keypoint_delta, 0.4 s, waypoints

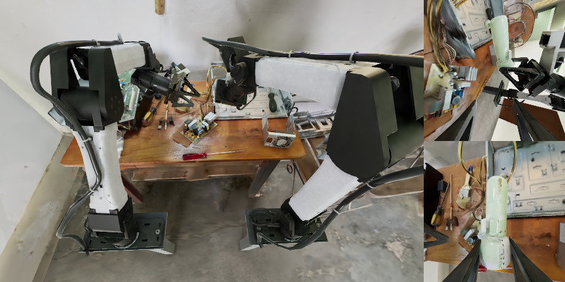R 51 416 477, -19 84 51, 98 22 1, 42. L -57 404 467, 91 41 -10, 38 -90 -22, 55. Camera 560, 2 81 58, 100 -2 0

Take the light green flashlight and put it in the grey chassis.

R536521540550514498468493498 L520508494485542476479519493
